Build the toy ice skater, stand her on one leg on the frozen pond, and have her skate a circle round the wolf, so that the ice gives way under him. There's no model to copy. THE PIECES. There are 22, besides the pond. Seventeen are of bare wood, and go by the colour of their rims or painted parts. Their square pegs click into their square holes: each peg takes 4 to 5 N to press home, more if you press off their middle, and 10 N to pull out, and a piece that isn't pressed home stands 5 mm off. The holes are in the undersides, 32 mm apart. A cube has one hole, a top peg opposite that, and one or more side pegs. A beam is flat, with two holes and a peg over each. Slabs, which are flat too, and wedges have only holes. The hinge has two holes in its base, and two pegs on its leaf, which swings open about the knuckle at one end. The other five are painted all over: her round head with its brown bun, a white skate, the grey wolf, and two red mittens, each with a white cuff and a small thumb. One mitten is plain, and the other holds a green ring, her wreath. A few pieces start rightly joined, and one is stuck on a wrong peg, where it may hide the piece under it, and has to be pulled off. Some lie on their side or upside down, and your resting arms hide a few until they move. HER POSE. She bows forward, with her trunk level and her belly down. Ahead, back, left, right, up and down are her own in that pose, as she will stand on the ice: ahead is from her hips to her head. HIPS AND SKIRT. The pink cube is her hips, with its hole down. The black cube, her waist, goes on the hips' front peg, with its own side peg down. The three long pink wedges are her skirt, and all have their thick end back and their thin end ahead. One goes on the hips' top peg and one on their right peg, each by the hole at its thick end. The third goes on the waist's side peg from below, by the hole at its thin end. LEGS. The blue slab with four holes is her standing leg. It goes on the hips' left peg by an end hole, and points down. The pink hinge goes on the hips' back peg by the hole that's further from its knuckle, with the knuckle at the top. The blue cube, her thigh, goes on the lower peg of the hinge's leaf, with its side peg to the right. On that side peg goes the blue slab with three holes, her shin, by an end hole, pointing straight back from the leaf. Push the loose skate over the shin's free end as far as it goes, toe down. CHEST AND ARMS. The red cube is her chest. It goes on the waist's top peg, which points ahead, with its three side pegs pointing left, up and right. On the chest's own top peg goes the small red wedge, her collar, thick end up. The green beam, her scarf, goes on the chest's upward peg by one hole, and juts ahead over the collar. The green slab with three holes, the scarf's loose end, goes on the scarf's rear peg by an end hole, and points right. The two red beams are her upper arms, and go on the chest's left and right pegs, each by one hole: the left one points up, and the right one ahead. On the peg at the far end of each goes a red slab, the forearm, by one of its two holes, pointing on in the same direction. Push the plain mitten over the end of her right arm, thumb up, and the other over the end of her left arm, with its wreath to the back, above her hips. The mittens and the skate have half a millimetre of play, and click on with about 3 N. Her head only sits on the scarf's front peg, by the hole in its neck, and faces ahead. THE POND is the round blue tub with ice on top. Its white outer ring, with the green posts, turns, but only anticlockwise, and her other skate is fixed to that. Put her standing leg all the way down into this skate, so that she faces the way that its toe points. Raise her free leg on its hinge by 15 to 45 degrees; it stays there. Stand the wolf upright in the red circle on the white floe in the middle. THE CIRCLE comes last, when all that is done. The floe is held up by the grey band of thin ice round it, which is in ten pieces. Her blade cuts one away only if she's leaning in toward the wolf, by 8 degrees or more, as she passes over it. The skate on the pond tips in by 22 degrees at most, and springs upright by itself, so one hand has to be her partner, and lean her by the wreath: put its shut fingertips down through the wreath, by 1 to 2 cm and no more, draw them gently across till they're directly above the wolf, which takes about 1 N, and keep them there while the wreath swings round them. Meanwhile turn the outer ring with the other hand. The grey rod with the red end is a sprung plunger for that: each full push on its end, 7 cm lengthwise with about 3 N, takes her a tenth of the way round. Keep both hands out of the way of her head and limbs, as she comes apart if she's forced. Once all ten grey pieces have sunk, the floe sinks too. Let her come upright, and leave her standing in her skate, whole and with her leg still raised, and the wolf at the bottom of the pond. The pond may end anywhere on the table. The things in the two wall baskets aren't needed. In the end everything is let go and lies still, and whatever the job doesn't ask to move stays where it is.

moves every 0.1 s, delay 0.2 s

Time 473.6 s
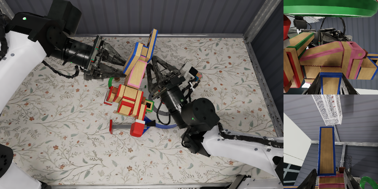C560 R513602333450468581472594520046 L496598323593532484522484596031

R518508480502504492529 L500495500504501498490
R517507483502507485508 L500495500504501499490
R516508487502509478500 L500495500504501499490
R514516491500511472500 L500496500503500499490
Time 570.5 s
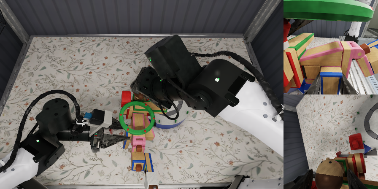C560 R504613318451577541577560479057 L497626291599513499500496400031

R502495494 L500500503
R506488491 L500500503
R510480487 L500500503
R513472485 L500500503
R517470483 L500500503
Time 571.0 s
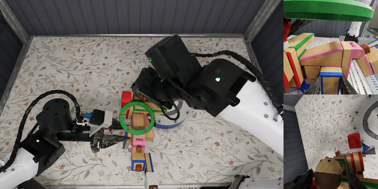C560 R505612317452578540578559478057 L497626291599514499500496400031

R520471482501498501500 L501500502
R528480486503497501500 L501499502
R535488492504496501500 L501499502
R542501497507495501500 L500499503
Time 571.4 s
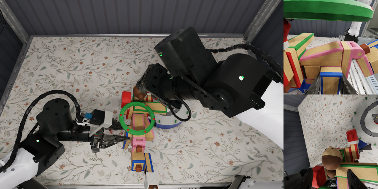C560 R509604313451577541577560480057 L497626291599514499500496400031

R544512500508494500500 L501499503
R539516501510492501500 L501499502
R521506502509491502500 L501499502
R517505502512490503500 L503494508501498500490
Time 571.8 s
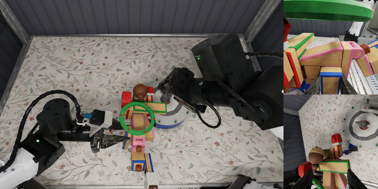C560 R526607312452575546578561482057 L497626291599514499500496400031

R518508501515490503500 L506490513501496500490
R528517500516491502500 L508486517502495500490
R519508500514492502500 L507489515501496500490
R515506501516491502500 L510486520501494501490
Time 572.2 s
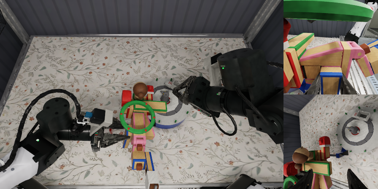C560 R536613312450570551578562491057 L498624292599514501501497400031

R515511500518490501500 L513482525500491501490
R523521498519491500500 L516475531501489501490
R515512499516492500500 L512480526500491501490
R508511500517491499500 L512483529500489501490
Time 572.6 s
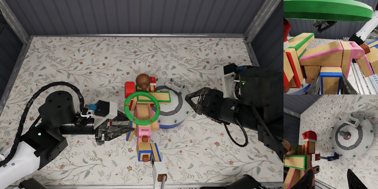C560 R545620311449564558579562500057 L502619298599514506506500400031

R506516501518491499500 L515485532499487501490
R511529499518492498500 L519481537499486501490
R508518500514494498500 L514483531500488500490
R503514501514493498500 L514482535501486498490
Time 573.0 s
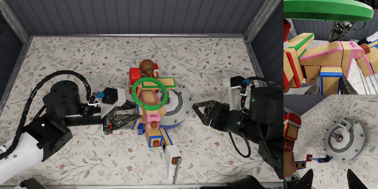C560 R551630309449558564580559510057 L507614305598516515514502401031

R502514502515493499500 L517484538501484498490
R505528500514494498500 L522483543502483497490
R504525500512495498500 L524480547503481496490
R500514501512494499500 L524476548505479494490
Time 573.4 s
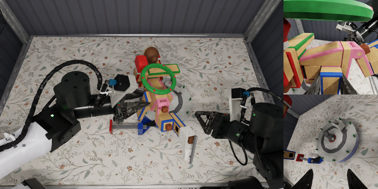C560 R555639308450554568582555516057 L512613313595518525525502403031

R499505503512494499500 L524472548507479493490
R498501503509495500500 L525469548508478491490
R496497502507495500500 L525466549509476489490
R495494502505496501500 L522466545509477489490
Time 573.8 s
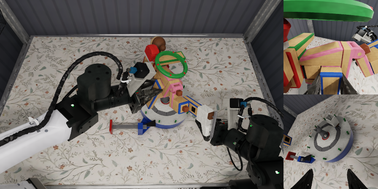C560 R556645308450550571583552522057 L521613325590521539540504408031

R496494501504496501500 L523465544509476487490
R496496500503497501500 L523465544509475486490
R496496500503497501500 L518465537509478486490
R496497500503497501500 L519467536509476484490
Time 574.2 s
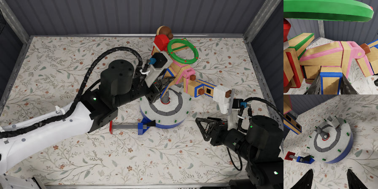C560 R556644308450548572583551524057 L530613335581518555555506417031

R496497500503497501500 L518468534509475483490
R496497500503497501500 L515468530509478484490
R496497500503497501500 L508480524507481485490
R496497500502497501500 L501485519506484485490
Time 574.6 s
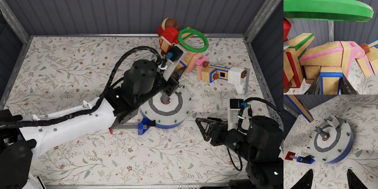C560 R556644308450548572583551524057 L540612342572512569568507427031

R496498500502497501500 L502485517506485485490
R496498500502497501500 L502484515507487485490
R496498500502497501500 L500478513507489486490
R496498500502497501500 L500476508507492486490
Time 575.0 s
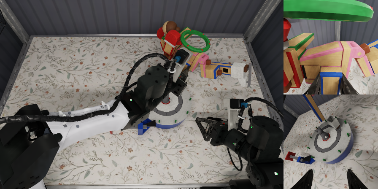C560 R556644308450548572583551524057 L541618346564511576576507435031

R496498500502497501500 L499474506507494486490
R496498500502497501500 L498476506507495487490
R497499500 L498481505506495488490
L498486505505496489490
